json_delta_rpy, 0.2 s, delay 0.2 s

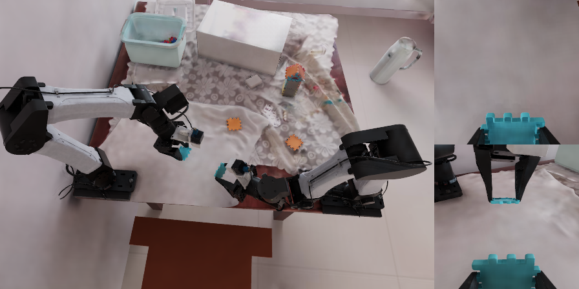R 26 16 77, 44 85 -28, 89 -46 1, 50. L 94 152 69, -21 -40 -89, -96 27 11, 50. Camera -247 24 819, 45 2 -89, 7 -100 1

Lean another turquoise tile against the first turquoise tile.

{"right": {"position": {"x": 2.0, "y": 1.0, "z": -5.4}, "rotation": {"roll": -0.4, "pitch": 0.0, "yaw": 0.1}, "grip": 0.46}, "left": {"position": {"x": -2.7, "y": -20.4, "z": 5.9}, "rotation": {"roll": -11.8, "pitch": 0.4, "yaw": -3.2}, "grip": 0.46}}
